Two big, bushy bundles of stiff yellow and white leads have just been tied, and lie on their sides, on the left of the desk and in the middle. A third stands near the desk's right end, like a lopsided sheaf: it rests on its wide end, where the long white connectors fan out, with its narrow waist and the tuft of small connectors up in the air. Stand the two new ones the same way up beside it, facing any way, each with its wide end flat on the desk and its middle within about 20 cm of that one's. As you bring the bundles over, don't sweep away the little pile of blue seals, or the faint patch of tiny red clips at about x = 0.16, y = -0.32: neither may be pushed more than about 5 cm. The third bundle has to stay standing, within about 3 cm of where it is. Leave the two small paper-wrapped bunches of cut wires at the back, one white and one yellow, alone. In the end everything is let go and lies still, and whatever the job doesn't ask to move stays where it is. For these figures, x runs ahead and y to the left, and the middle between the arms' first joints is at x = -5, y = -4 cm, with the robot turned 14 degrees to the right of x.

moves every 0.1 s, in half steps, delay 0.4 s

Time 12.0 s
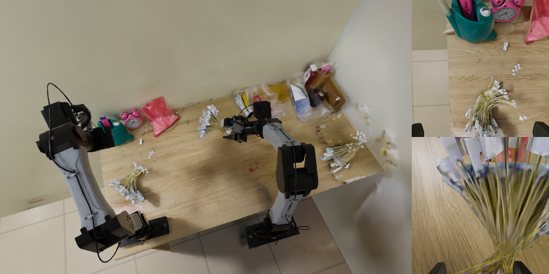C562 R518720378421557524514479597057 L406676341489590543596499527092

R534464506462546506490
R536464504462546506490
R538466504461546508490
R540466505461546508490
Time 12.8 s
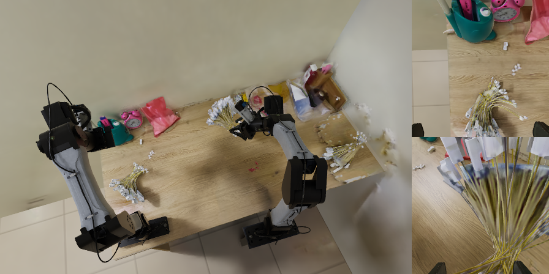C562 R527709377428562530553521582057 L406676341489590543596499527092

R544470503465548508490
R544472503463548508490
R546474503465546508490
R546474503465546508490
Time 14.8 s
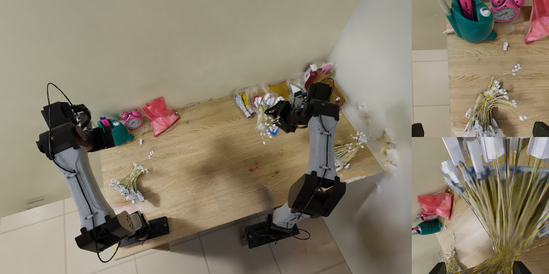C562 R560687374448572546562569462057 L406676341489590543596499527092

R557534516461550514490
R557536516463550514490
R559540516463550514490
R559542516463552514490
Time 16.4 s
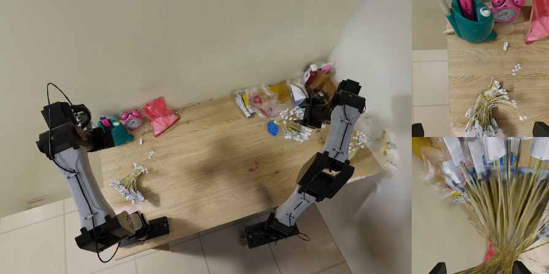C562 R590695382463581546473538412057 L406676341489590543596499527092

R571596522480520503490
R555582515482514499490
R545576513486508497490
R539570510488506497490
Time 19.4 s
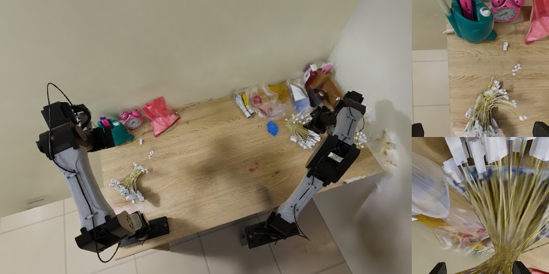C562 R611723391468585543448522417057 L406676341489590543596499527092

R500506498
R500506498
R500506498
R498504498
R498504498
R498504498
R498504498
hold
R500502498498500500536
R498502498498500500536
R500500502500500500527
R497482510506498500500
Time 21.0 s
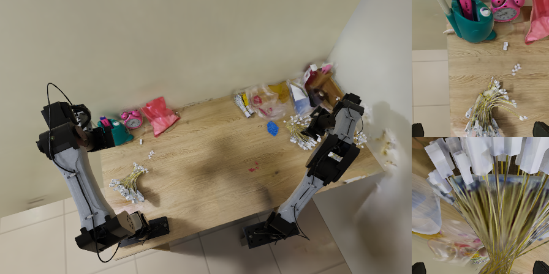C562 R611727389469587538447518417091 L406676341489590543596499527092

R504466506508498499500
R508458499506498498500
R517440483506498498500
R526428470
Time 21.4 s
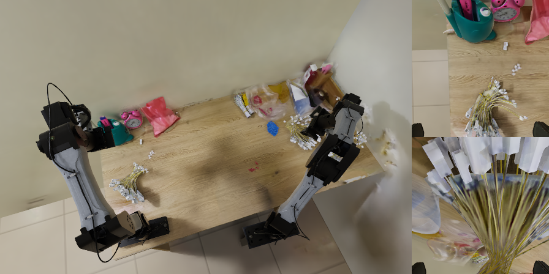C562 R611726389469586539447518417091 L406676341489590543596499527092

R535408460506498494500
R539394460508496493500
R528420476511494491500
R516458493511494491500
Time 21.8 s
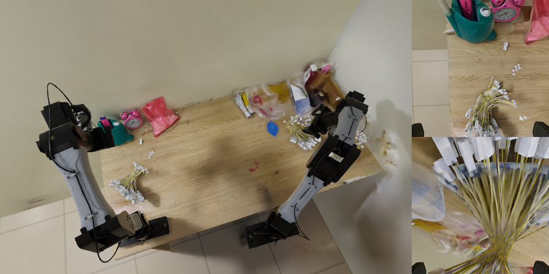C562 R612720387467586539446516418091 L406676341489590543596499527092

R500492496504494496500
R496494498502494498500
R498494496
R498494496
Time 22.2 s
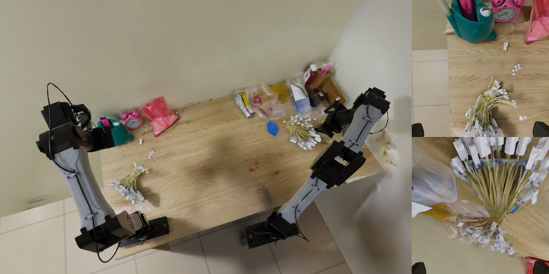C562 R618707382469586541446520418091 L406676341489590543596499527092

R500494498
R500494498
R500494498
R500494500
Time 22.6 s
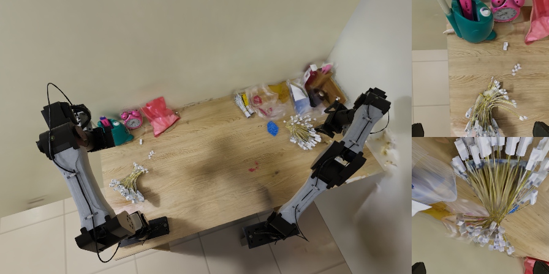C562 R617707382468586541447520418091 L406676341489590543596499527092

R500494500
R500496500
hold
hold
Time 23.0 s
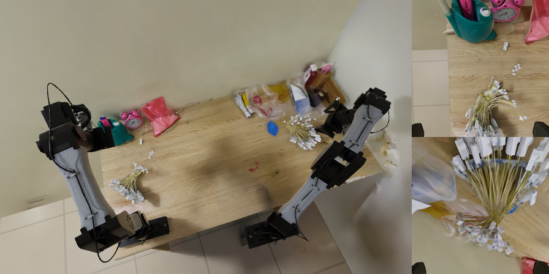C562 R617707382468586541448521417091 L406676341489590543596499527092

R500498500511468483500
R500498500524434465500
R500498500535400448500
R500498498544378439500
R500498500546372435500
R500498500546372435500
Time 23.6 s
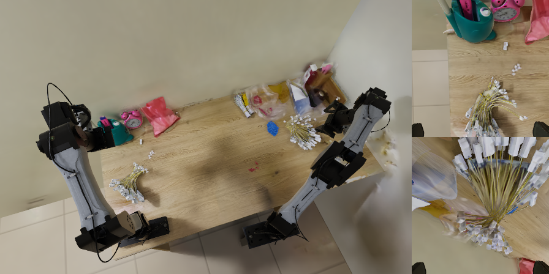C562 R617707382468585541459527413091 L406676341489590543596499527092

R478492497539396450500
R456486493530418466500
R432482492525432480500
R418482495523438485500
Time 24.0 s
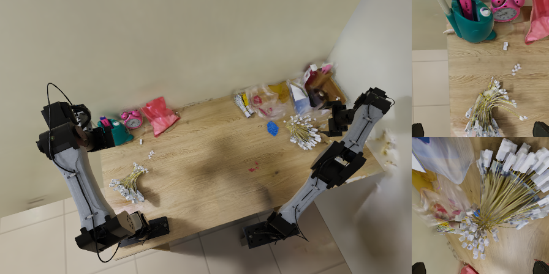C562 R617707382468585541522549416091 L406676341489590543596499527092

R408490500523440489500
R408494500521442491500
R408498500520444493500
R406500500522446493500
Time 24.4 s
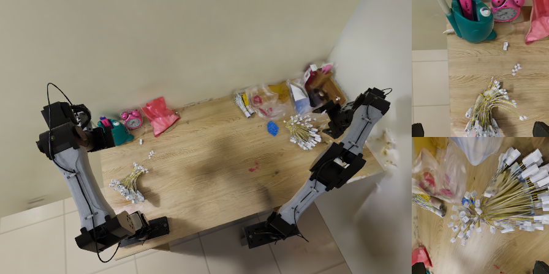C562 R610703380465584541557554438091 L406676341489590543596499527092

R404502500522446493500
R402502500522446495500
R400502500522446495500
R400506500522448497500
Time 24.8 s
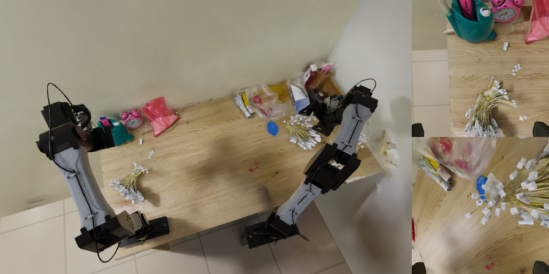C562 R596702380458582539574556463091 L406676341489590543596499527092

R400508498522448497500
R400508496522448499500
R430508496516464501500
R428508495516464501500
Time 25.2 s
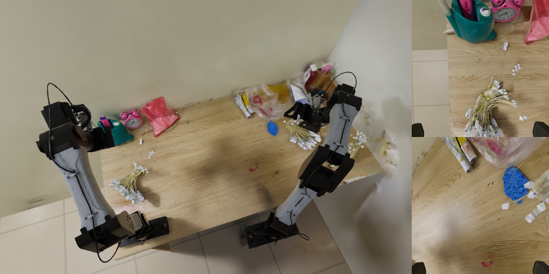C562 R581701380450579535583556491091 L406676341489590543596499527092

R420510493518462499500
R432510494514468501500
R426510491514464501500
R420512491518462501500
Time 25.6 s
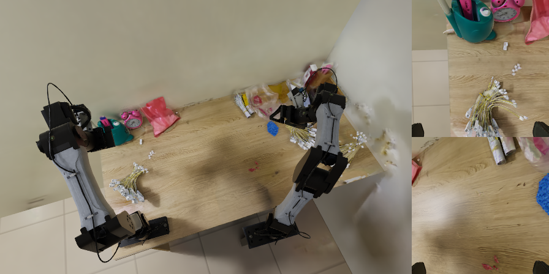C562 R569701379445577532583554514091 L406676341489590543596499527092

R436512492514470503500
R427510487514466503500
R421512487516462503500
R435512488512468503500
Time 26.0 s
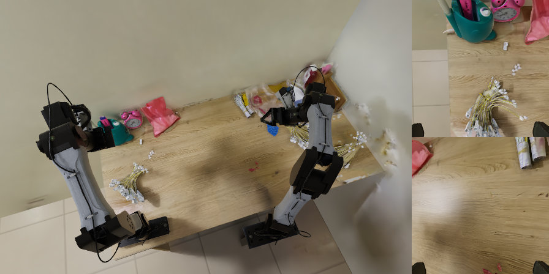C562 R559702379440575528580550534091 L406676341489590543596499527092

R427514485514466505500
R421516485518462505500
R435514484514470505500
R427514481514466505500
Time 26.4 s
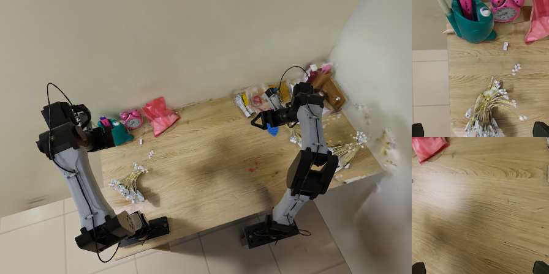C562 R548702378436573523572547551091 L406676341489590543596499527092

R421514481518462503500
R435514482514468503500
R429516478514466505500
R423516477516464507500
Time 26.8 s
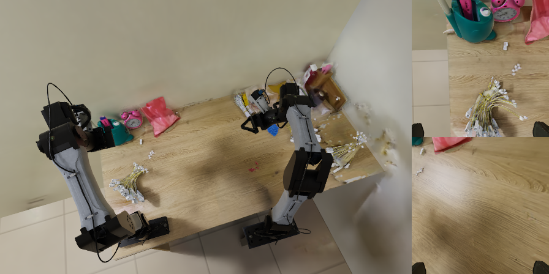C562 R538704377432571519563542566091 L406676341489590543596499527092

R437516478512470507500
R430516474512466507500
R423520475516464507500
R435522478512470507500
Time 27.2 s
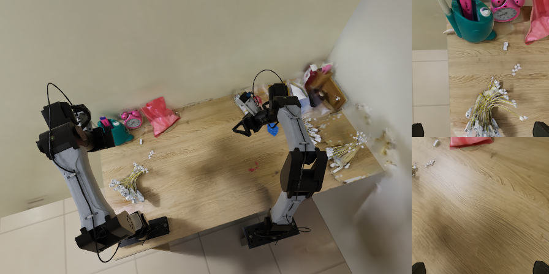C562 R528705375429569514550535580091 L406676341489590543596499527092

R430528472510466507500
R426530471512464507500
R439532474508470504500
R434540470508468506500
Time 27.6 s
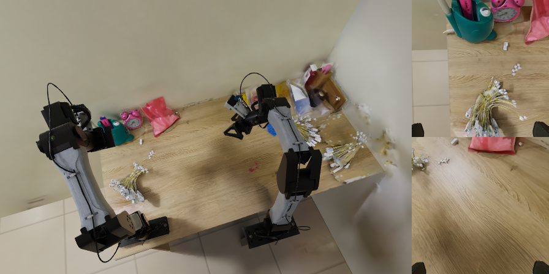C562 R517705373426566508534527590091 L406676341489590543596499527092

R428544471510464507500
R438544472504470506500
R432548470504466506500
R426550469507464508500
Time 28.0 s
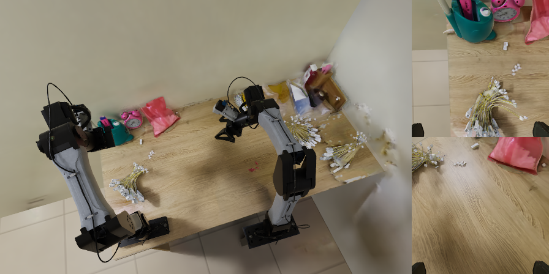C562 R508704370423564504519517597091 L406676341489590543596499527092

R438548474504470506500
R434546468506468506500
R428546469510464507500
R440544472506470506500
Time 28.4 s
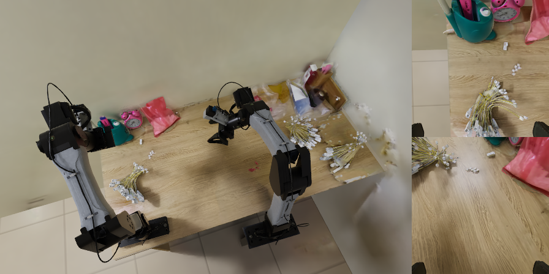C562 R498706367421562497502508600091 L406676341489590543596499527092

R432544472507468508500
R426538473511466511500
R437534476507470508500
R432536472509466511500
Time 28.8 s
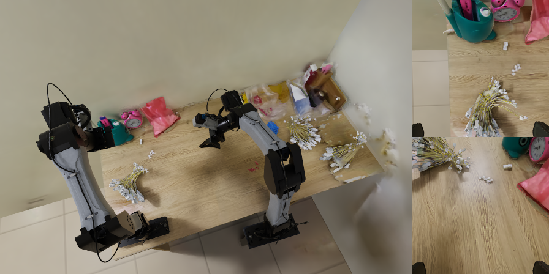C562 R487709362421560488485500599091 L406676341489590543596499527092

R426536473513464513500
R437536476509470511500
R432540470509468511500
R426538471511466511500
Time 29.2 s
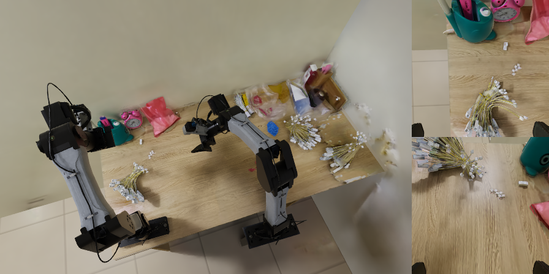C562 R479711358421558481471491595091 L406676341489590543596499527092

R435536476509470511500
R432542470509468511500
R428542469511466515500
R439540474507470512500
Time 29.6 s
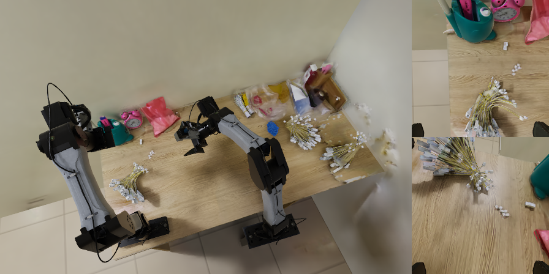C562 R468713355421555473457480588091 L406676341489590543596499527092

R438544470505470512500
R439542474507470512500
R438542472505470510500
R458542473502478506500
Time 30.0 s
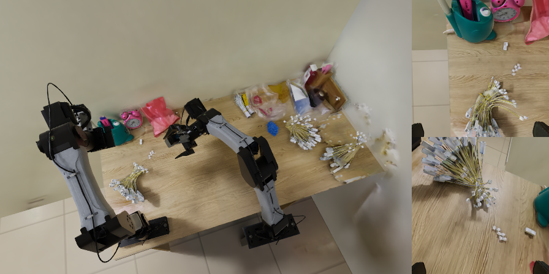C562 R458715352422553466445469578091 L406676341489590543596499527092

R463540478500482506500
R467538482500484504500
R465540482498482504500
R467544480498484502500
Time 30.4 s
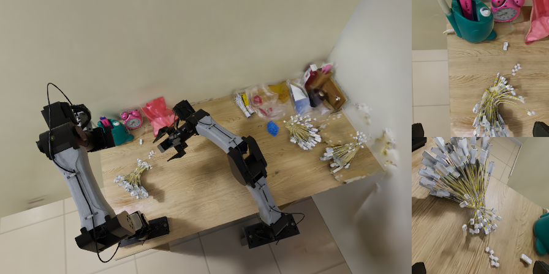C562 R450716349424550459437460567091 L406676341489590543596499527092

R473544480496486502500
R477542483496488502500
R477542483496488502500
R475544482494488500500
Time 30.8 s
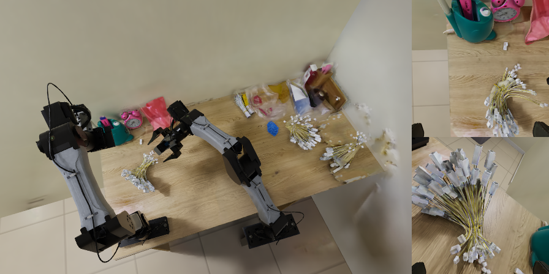C562 R445717349425549456435455561091 L406676341489590543596499527092

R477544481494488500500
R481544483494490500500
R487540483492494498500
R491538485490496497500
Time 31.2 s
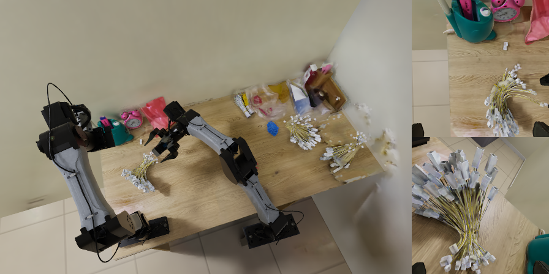C562 R442717348426549454433451556091 L406676341489590543596499527092

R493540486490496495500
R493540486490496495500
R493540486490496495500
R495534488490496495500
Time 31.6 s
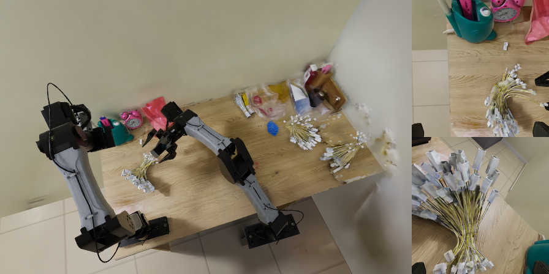C562 R441718348426548453433450554091 L406676341489590543596499527092

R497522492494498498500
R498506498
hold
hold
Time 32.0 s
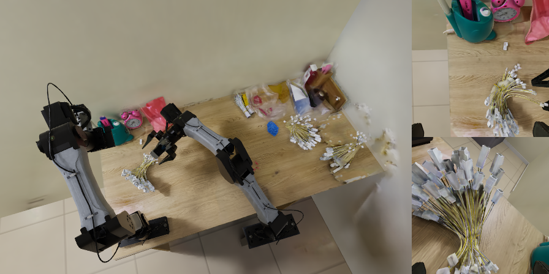C562 R441722346428548450431453555091 L406676341489590543596499527092

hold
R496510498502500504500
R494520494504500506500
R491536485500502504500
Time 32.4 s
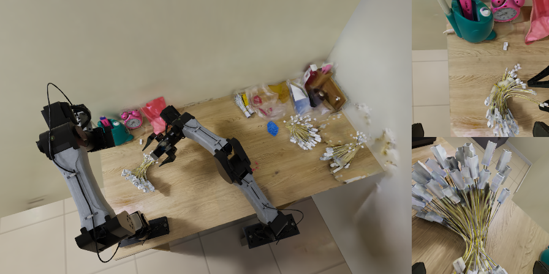C562 R441723346428548449431454555091 L406676341489590543596499527092

R485534483498502504500
R489512485
R487508489
R486512493
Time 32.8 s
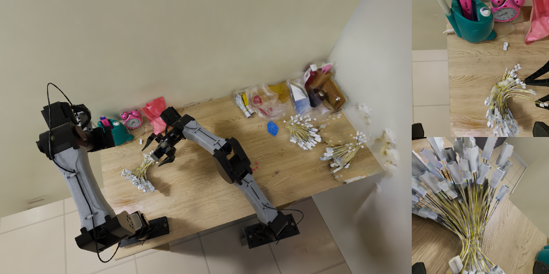C562 R438729346426545451433447553091 L406676341489590543596499527092

R484520495496504498500
R490524495494502496500
R494530494493502492500
R494534496493504492500
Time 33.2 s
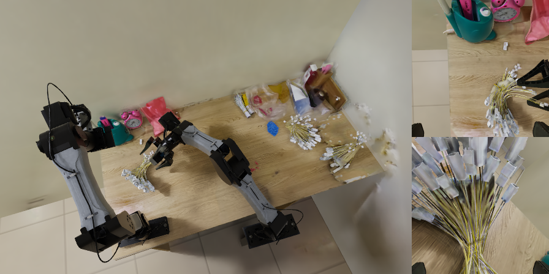C562 R436730345425544451434446552091 L406676341489590543596499527092

R490528497494504494500
R490522497494504494500
R492524498494504494500
R490524499496504494500
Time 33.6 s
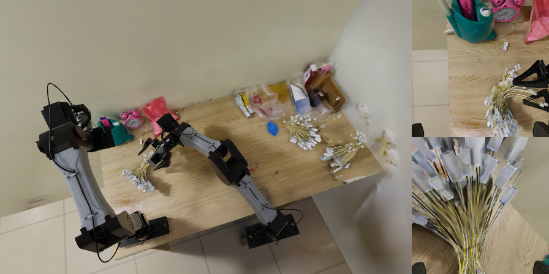C562 R434732344424543451435445552091 L406676341489590543596499527092

R494518502496504494500
R496514502496504494500
R498510506498504494500
R498508506498504496500
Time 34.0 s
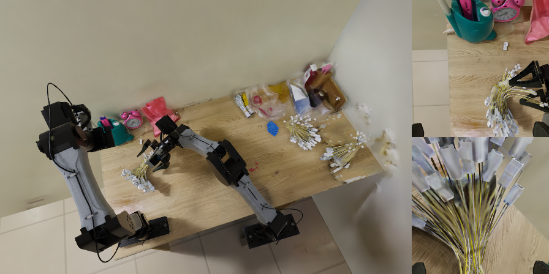C562 R432733343424543451435445553091 L406676341489590543596499527092

R498508506498504496500
R498510504498504494500
R498510504
R500506504
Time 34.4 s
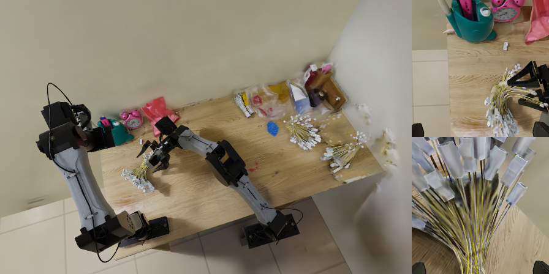C562 R432734343425543450434446553091 L406676341489590543596499527092

hold
hold
hold
hold
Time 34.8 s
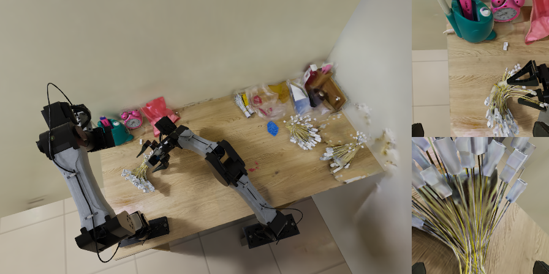C562 R432735344425544451434448554091 L406676341489590543596499527092

hold
R500500498500500500460
R500500498500500500460
R500500498500500500460
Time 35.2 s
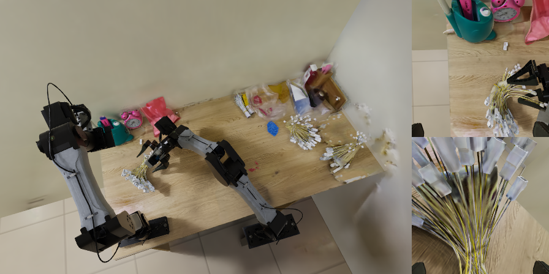C562 R432735344425545452434448554091 L406676341489590543596499527092

R500500498500498502460
R500500498500498502460
R500500498500498502460
hold
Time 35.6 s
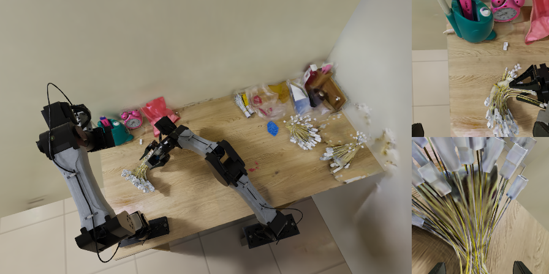C562 R432735344425545452434448555058 L406676341489590543596499527092

hold
hold
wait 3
R500478500
R500458500
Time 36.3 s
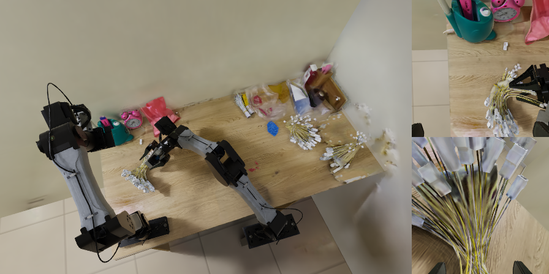C562 R432735344425545451434448555058 L406676341489590543596499527092

R510418505
R520384507
R513392511507502508490
R503400514511502515490
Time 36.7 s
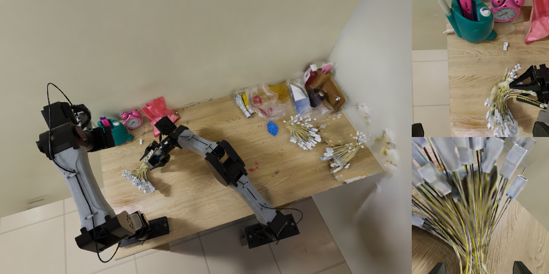C562 R432735343426545450433450555057 L406676341489590543596499527092

R501408516513502515490
R501416514511502515490
R503418514511502513490
R503418514509502513490
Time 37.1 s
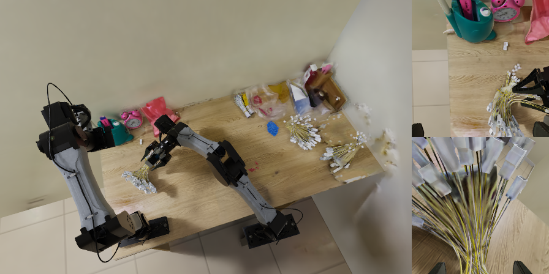C562 R434731341428547448430455556057 L406676341489590543596499527092

R501424514509502513490
R501444510507502510490
R502470502
R500496498
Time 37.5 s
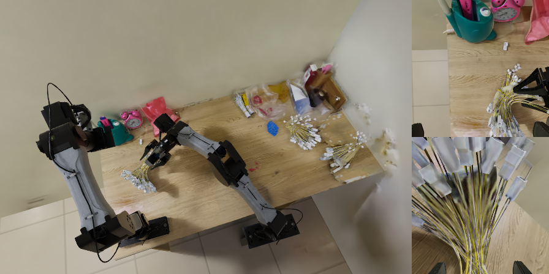C562 R434728342428546449431453555057 L406676341489590543596499527092

R500512496
R500514498
R500514498
R500514498
